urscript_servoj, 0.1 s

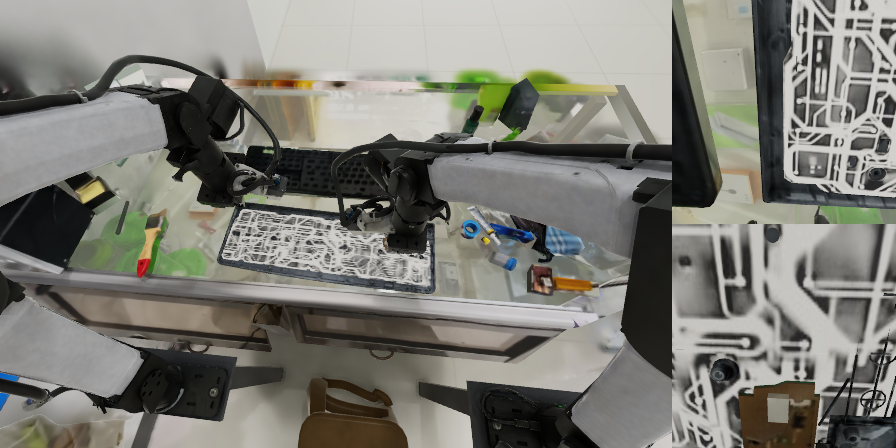R joints 38 116 79 -53 1 -48, 289 -86 23, 1 -1 -100, 100 -6 1, 27. L joints -11 102 72 -53 0 81, 343 244 77, 14 -1 -99, -99 4 -14, 21. Camera 54 0 550, 45 9 -89, 9 -99 -5
servoj([0.6713, 2.0224, 1.3781, -0.9333, 0.0242, -0.8339]) # right
rq_move(180) # right
servoj([-0.1980, 1.7744, 1.2552, -0.9237, -0.0064, 1.4207]) # left
rq_move(196) # left

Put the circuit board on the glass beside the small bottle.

servoj([0.6673, 1.9542, 1.3920, -0.9571, 0.0115, -0.8443]) # right
rq_move(211) # right
rq_move(198) # left
